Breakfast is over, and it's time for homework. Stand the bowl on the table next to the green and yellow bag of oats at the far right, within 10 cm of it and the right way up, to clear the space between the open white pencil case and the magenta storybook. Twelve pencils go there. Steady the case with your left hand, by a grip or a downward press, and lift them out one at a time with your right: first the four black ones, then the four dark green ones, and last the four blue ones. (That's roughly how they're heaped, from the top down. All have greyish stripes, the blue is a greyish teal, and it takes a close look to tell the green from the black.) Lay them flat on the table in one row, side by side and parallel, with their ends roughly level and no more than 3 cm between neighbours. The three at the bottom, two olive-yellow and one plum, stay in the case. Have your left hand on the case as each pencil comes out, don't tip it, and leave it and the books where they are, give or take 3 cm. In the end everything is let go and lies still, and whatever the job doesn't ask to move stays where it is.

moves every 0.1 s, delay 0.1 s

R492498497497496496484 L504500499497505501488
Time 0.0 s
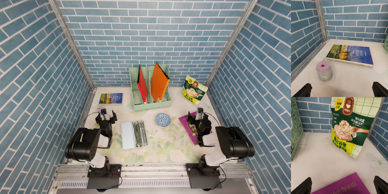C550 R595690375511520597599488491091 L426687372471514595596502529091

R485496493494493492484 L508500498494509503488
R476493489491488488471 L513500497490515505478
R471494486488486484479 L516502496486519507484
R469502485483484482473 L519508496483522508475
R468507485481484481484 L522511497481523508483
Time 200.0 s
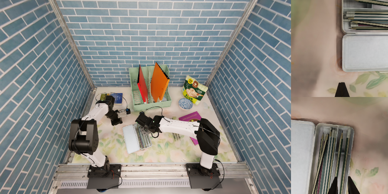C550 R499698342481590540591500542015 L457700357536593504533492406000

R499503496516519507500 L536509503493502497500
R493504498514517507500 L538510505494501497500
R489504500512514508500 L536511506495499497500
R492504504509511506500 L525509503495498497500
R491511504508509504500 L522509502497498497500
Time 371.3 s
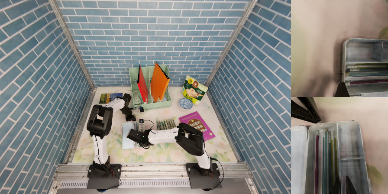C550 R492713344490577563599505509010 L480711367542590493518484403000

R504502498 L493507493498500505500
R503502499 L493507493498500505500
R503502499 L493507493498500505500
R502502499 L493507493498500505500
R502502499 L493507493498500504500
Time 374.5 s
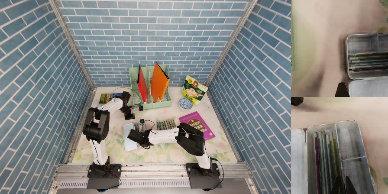C550 R493713343492578562600503509010 L479704368540592501519493402000

L499502499
L499502499
L499502499
L499502499
L499501499
R502498500 L501502498
R503494500 L502501497
R503490499 L505502495498499500500
R503485499501500500500 L507502494
R501481500502500502500 L507504494497498500500
R499478502502500503500 L506505495498498500500
R499480502502500504500 L504505495498498499500
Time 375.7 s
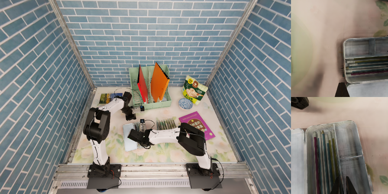C550 R494710343492578562600503509010 L481704367540591500519492402000

R499482502502500503500 L503506495
R499484501502500503500 L502507495
R499484501502500503500 L503507495
R500486501 L503506495
R500488501 L502506495
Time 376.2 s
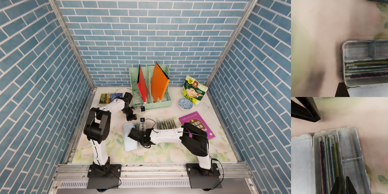C550 R493707343490577563599506509010 L482705366541591500519492402000

R500489501 L501506496
R500491501 L500505496
R500491501 L500505496
R500491502 L500505495
R500491502 L500505496
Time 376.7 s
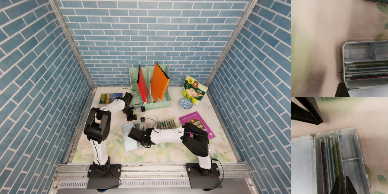C550 R493707343490577563599506509010 L482705366541591500520492402000

R500491502 L500504496
R499492501 L500502498
R499494501 L500502499
R500497501
hold
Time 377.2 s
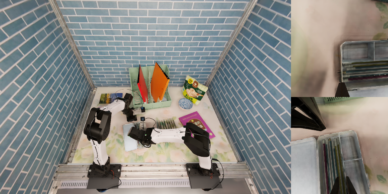C550 R493705344488576563599508509010 L482706365541591499520490403000

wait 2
R501500495497500499500 L499503499498500501500
R502500490494499499500 L498506498497499501500
R501500482487498498500 L498508498496499501500
R500501475481496498500 L497511497495499502500
R499503470477496497500 L497512497495500502500
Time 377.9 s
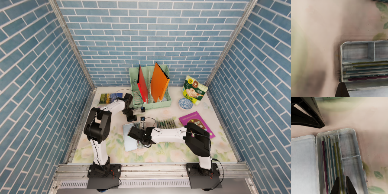C550 R493703341489581558599507510010 L482707365541591498520489403000

R502505466475495496500 L497511497495500502500
R504508463474495495500 L497510497496500502500
R506510462473495494500 L497509497496500502500
R506513464472495494500 L497509498496500502500
R505515466472495493500 L497509497496500502500
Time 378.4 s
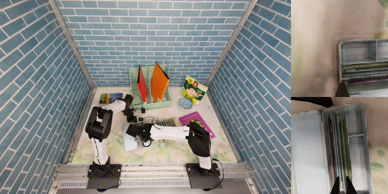C550 R491700330487594531599509514010 L482710364540592495521486403000

R507520468472495492500 L497509497496500502500
R509525471473495491500 L497508497496500502500
R511526475478495491500 L497508496496500502500
R510524478478495492500 L497508497496500502500
R508521480479495492500 L497508496496500502500
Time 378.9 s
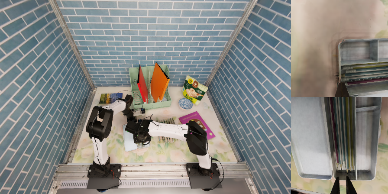C550 R492702323490599508598509516010 L482711364540592495521485403000

R506520484480495493500 L497508497496500502500
R507521484478495493500 L497508497496500502500
R509521482476494492500 L497508497496500502500
R508520484479495493500 L497508497496500502500
R508518485483496494500 L497507496497500501500
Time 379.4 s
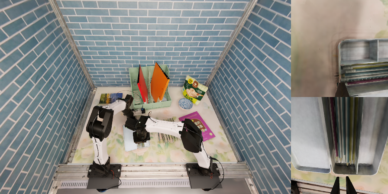C550 R491705322493599490598509518010 L482711364540592493521484403000

R509517485486497494500 L497507497
R507515487489497495500 L497507496
R506515490492498495500 L497507496
R506515492493498496500 L497507497
R506515493494499496500 L497507497
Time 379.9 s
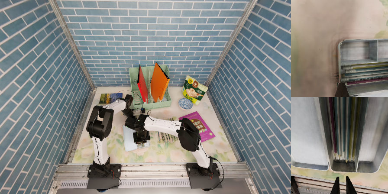C550 R492705320495599484598508520010 L482711364540591493521483404000

R506515493494499496500 L497507497
R506515493494499496500 L497507497
R506514494494499496500 L497507496
R505510495496500496500 L497507497
R504505497498500498500 L497507497
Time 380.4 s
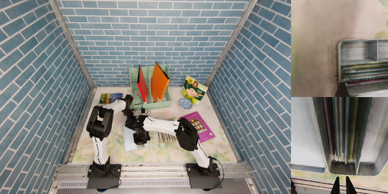C550 R493709318498598480598506520010 L482711364541591493521483404000

R502500498 L497507497
L497507497
L497507496
L497507496
R502504499499500499500 L497507496
R502507499499500498500 L497507497
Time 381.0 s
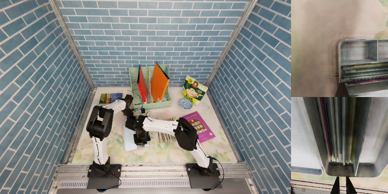C550 R494709318499598478598506520010 L482711364541591493521483404000

R501507499 L497507496
R501509499 L497507497
R501512499498500497500 L497507497
R501513499498500497500 L497507497
R500514499498500497500 L497507497
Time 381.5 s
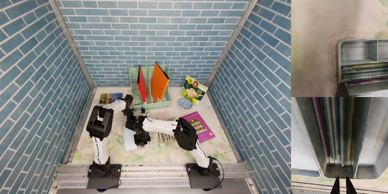C550 R494712317501597477598504520010 L482711364541591493521483404000

R499512499 L497507497
R499508499 L497507497
R498507499 L497507497
R499506499 L497507497
R499506499 L497507497
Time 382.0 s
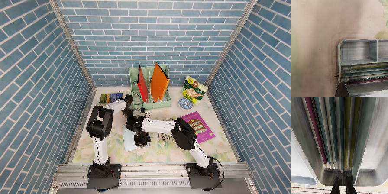C550 R495713318502597477598503520010 L482711364541591493521483404000

R499506499 L497507497
R499505499 L497507497
R499505498 L497507497
R499503498 L497507497
L497507497
L497507497
L497507497
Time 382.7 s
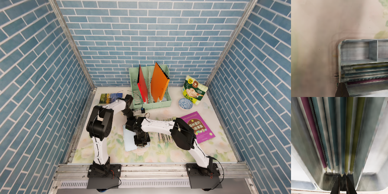C550 R494715318502597477598503520010 L482711364541591493521483404000

L497507497
L497507497
R499501499499500500500 L497507497
R499502498498500500500 L497507497
R499503498 L497507497
R499503498 L497507497
R499503498 L497507497
R499503498 L497507497
R499503497 L497507497
R499503498 L497507497
R499502498 L497507497
R499502498 L497507497
R499502498 L497507497
R499502498 L497507497
R499502498 L497507497
R499502498 L497507497
R499502498 L497507497
R499502498 L497507497
R499502498 L497507497
R499500498 L497507497
R500498498 L497507497
R500497497498500500500 L497507497
R500496496 L497507497
R500496496 L497507497
R500496496 L497507497
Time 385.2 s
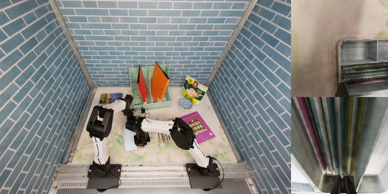C550 R494715318502597475598503519010 L482711364541591493521483404000

R500497496 L497507497
R500497496 L497507497
R500497496 L497507497
R500497496 L497507497
R500497497 L496507497499500503500
R501497497 L496507497499500503500
R501497498 L496507498499500503500
R502497498 L496507498499500503500
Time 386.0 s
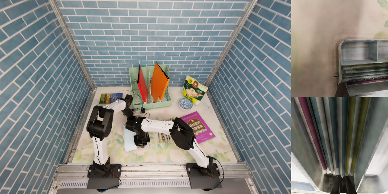C550 R494715317502597474598504519010 L483711364541591492521482404000

R502497499 L496507498500500503500
R502497499 L496507498500500503500
R502498499 L496507498500500503500
R502497499 L496507498500500503500
R502498499 L496507498500500503500
R502498499 L496507498500500503500
R501498499 L496507498500500503500
R501498499 L495507498500500503500
R501500499 L495507498500500504500
R500502500 L495507499500500504500
R500504501 L496507499500500503500
R500505501 L496506499500500503500
R500505502 L496506499500500503500
R499506503 L496506499500500503500
R499506504502500500500 L496506499500500503500
R499507505 L496506499500500503500
R499507506503500500500 L496506499500500503500
R499507507503500500500 L496506499500500503500
R499507507503500500500 L496506499500500503500
R498507506503500500500 L496506499500500503500
R499507506503500500500 L496506499500500503500
R499507507503500500500 L496506499500500503500
R499507506503500500500 L496506499500500503500
R499506506503500500500 L496506499500500503500
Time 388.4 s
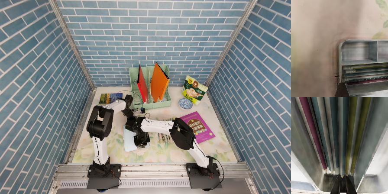C550 R494715317502596474598503519010 L483711363542590492521481404000

R499506506 L496506499500500503500
R499506506 L496506499500500503500
R498506505 L496506499500500503500
R498505505 L496506499500500503500
R498505505 L496506499500500503500
R498505504 L496506499500500503500
R498505504 L496506499500500503500
R499504504 L496506499500500503500
R500504503 L496506499500500503500
R500504503 L496506499500500503500
R500504503 L496506499500500503500
R500504504 L496506499500500503500
R500504504 L496506499500500503500
R500504503 L496506499500500503500
R500504503 L496506499500500503500
R500504504 L496506499500500503500
R500504504 L496506499500500503500
R500504504 L496506499500500503500
R499503505 L496506499500500503500
R499503507 L496506499500500503500
R499503508 L496506499500500503500
R499503508 L496506499500500503500
R499503508 L496506499500500503500
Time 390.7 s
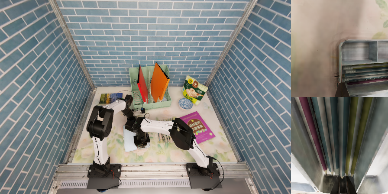C550 R494715317503597474598503520010 L483711363542590492521481404000

R499503508 L496506499500500503500
R499503508 L496506499500500503500
R499503508 L496506499500500503500
R499502508 L496506499500500503500
R499502508 L496506499500500503500
R499503508 L496506499500500503500
R499502508 L496506499500500503500
R499503508 L496506499500500503500
R499502508 L496506499500500503500
R499502508 L496506499500500503500
R499502508 L496506499500500503500
R499503508 L496506499500500503500
R499503508 L496506499500500503500
R499502508 L496506499500500503500
R498501509 L496506499500500503500
R498501509 L496506499500500503500
R498501509 L496506499500500503500
R498500510 L496506499500500503500
R498500510 L496506499500500503500
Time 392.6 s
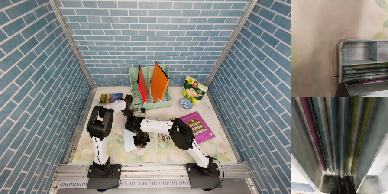C550 R494715317504596474598502520010 L483711363542590492521481404000

R498500510 L496506499500500503500
R498500510 L496506499500500503500
R498500510 L496506499500500503500
R498500510 L496506499500500503500
R498500510 L496506499500500503500
R498500510 L496506499500500503500
R498500510 L496506499500500503500
R498500510 L496506499500500503500
R498500510 L496506499500500503500
R498500510 L496506499500500503500
R498500510 L496506499500500503500
R498500510 L496506499500500503500
R498500510 L496506499500500503500
R498500510 L496506499500500503500
R498500510 L496506499500500503500
R498499510502501502500 L496506499500500503500
R498498510503501502500 L496506499500500503500
R498498510503501502500 L496506499500500503500
R498497510503501502500 L496506499500500503500
R499497510503501502500 L496506499500500503500
R498496510503501503500 L496506499500500503500
R498496510503501503500 L496506499500500503500
R499497510503501503500 L496506499500500503500
R498497510503501503500 L496506499500500503500
R498497510503501503500 L496506499500500503500
R499496510503501502500 L496506499500500503500
R499496510503501502500 L496506499500500503500
R498496510503501502500 L496506499500500503500
R498496510503501502500 L496506499500500503500
R498496510503501502500 L496506499500500503500
R498496510503501502500 L496506499500500503500
R499496510503501502500 L496506499500500503500
R499496510503501502500 L496506499500500503500
R499496510503501502500 L496506499500500503500
R499496510503501502500 L496506499500500503500
R498496510503501502500 L496506499500500503500
R499495506503501502500 L496506499500500503500
R500494503503501502500 L496506499500500503500
R500494503503501502500 L496506499500500503500
R501492502504501502500 L496506499500500503500
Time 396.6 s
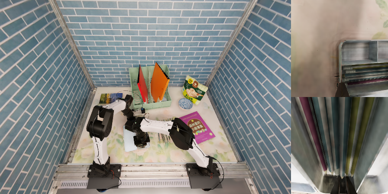C550 R494715317503596474598503520010 L483711363542590492521481404000

R501489502504502502500 L496506499500500503500
R501488502505502502500 L496506499500500503500
R500487503506502501500 L496506499500500503500
R501487504506503501491 L496506499500500503500
R501487505506503501491 L496506499500500503500
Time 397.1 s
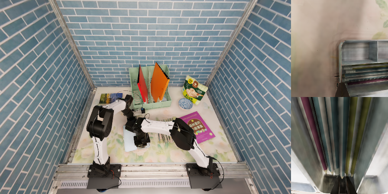C550 R494715317502597477598502520002 L483711363542590492521481404000

R501488506505503502500 L496506499500500503500
R502488507504503501500 L496506499500500503500
R501489507504502501500 L496506499500500503500
R501490507504502501500 L496506499500500503500
R501490506504502501500 L496506499500500503500
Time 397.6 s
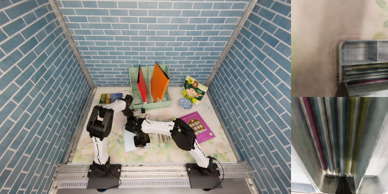C550 R494715317501598478598503519000 L483711363542590492521481404000

R501490507504502501500 L496506499500500503500
R502490507504502501500 L496506499500500503500
R501490507504502501500 L496506499500500503500
R501490507504502501500 L496506499500500503500
R501490506504502501500 L496506499500500503500
R501490505503502501500 L496506499500500503500
R500491504 L496506499500500503500
R499491501 L496506499500500503500
R499491499 L496506499500500503500
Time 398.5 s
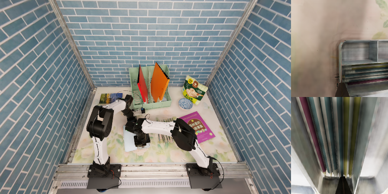C550 R494715318502598483598501518000 L483711363542590492521481404000

R499492499 L496506499500500503500
R499493497 L496506499500500503500
R499495496 L496506499500500503500
R499497496 L496506499500500503500
R498498497 L496506499500500503500
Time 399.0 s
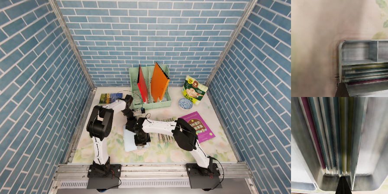C550 R495714319502599483598501517000 L483711363542590492521482404000

R498498498 L496506499500500503500
R498499499 L496506499500500503500
R497499500 L496506499500500503500
R498499500 L496506499500500503500
R498499501 L496506499500500503500
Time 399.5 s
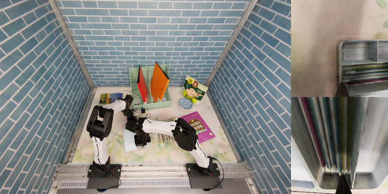C550 R495713318501598482598502517000 L483711363542590492521482404000

L496506499500500503500
L496506499500500503500
L496506499500500503500
L496506499500500503500
L496506499500500503500
R500503500 L496506499500500503500
R500505500500499499500 L496506499500500503500
R501507500 L496506499500500503500
R501509499499499499500 L496506499500500503500
R501510499 L496506499500500503500
R501511499 L496506499500500503500
R501511500499499498514 L496506499500500503500
R501511500499499498512 L496506499500500503500
R501511500499499498509 L496506499500500503500
R501511499 L496506499500500503500
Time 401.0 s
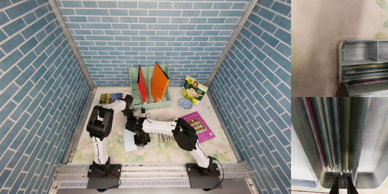C550 R494713319501598482598503517012 L483711363542590492521482404000

R502511499 L496506499500500503500
R502511499 L496506499500500503500
R501510499 L496506499500500503500
R501507500 L496506499500500503500
R500503500 L496506499500500503500
L496506499500500503500
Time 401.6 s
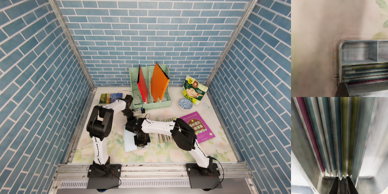C550 R495715318502598481598501518012 L483711363542590492521482404000

L496506499500500503500
L496506499500500503500
L496506499500500503500
L496506499500500503500
L496506499500500503500
L496506499500500503500
L496506499500500503500
L496506499500500503500
L496506499500500503500
R500501500500501500488 L496506499500500503500
R500501500500501500488 L496506499500500503500
L496506499500500503500
L496506499500500503500
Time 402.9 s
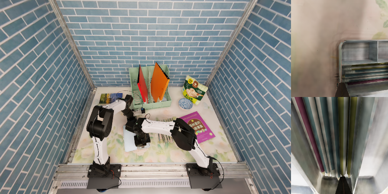C550 R495715318503598481598501518000 L483711363542590492521482404000

L496506499500500503500
L496506499500500503500
R501502499 L496506499500500503500
R502503499500500499500 L496506499500500503500
R503503499 L496506499500500503500
R503503499 L496506499500500503500
R503503499 L496506499500500503500
R503503499 L496506499500500503500
R503503498 L496506499500500503500
R503503498 L496506499500500503500
R503503498 L496506499500500503500
R503503499 L496506499500500503500
R503503498 L496506499500500503500
R503503498 L496506499500500503500
R503503498 L496506499500500503500
R503503499 L496506499500500503500
R503503498 L496506499500500503500
R503503498 L496506499500500503500
R503503498 L496506499500500503500
R503503499499500498514 L496506499500500503500
R503503498499500498513 L496506499500500503500
R503503498499500498511 L496506499500500503500
R505503500 L496506499500500503500
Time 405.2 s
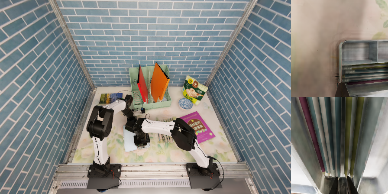C550 R494715318501598480598503518012 L483711363542590492521482404000

R505503500 L496506499500500503500
R505503500 L496506499500500503500
R504503500 L496506499500500503500
R504503500 L496506499500500503500
R504503500 L496506499500500503500
R504503500 L496506499500500503500
R504503500 L496506499500500503500
R504503500 L496506499500500503500
R504503500 L496506499500500503500
R504503500 L496506499500500503500
R504503500 L496506499500500503500
R504503500 L496506499500500503500
R504503500 L496506499500500503500
R504503500 L496506499500500503500
R504503500 L496506499500500503500
R503500500500500499500 L496506499500500503500
R501497499500500500500 L496506499500500503500
R500493500501500501500 L496506499500500503500
R500490500 L496506499500500503500
R499487501501500503500 L496506499500500503500
R498484501502500503500 L496506499500500503500
R498484501502500504500 L496506499500500503500
R498483501502500504500 L496506499500500503500
R498484502502500504500 L496506499500500503500
R498484501502500503500 L496506499500500503500
R498484501502500503500 L496506499500500503500
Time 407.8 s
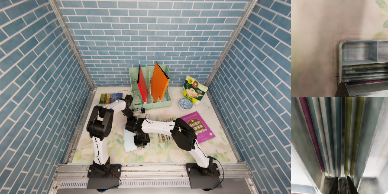C550 R494715318501598480598503518012 L483711363542590492521482404000

R498484501502500503500 L496506499500500503500
R498484502502500503500 L496506499500500503500
R498485501501500503500 L496506499500500503500
R497486501501500503500 L496506499500500503500
R498490500 L496506499500500503500
R499495499 L496506499500500503500
